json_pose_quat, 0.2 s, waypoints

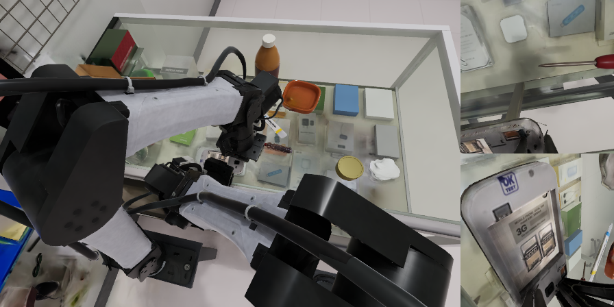R 238 101 21, 70 -11 -71, 69 -18 70, 0. L 278 69 23, 0 0 -100, -20 -98 0, 11. Camera 59 -1 548, 38 18 -91, 21 -97 -10
{"right": {"position": [0.238, 0.101, 0.021], "rotation": [0.281, 0.723, 0.577, 0.257], "gripper": 0.000}, "left": {"position": [0.278, 0.069, 0.023], "rotation": [0.001, 0.995, -0.102, 0.000], "gripper": 0.011}}

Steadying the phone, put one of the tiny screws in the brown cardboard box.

{"right": {"position": [0.234, 0.100, 0.017], "rotation": [0.273, 0.724, 0.584, 0.245]}, "left": {"position": [0.276, 0.069, 0.028], "rotation": [0.006, 0.995, -0.101, 0.007], "gripper": 0.010}}
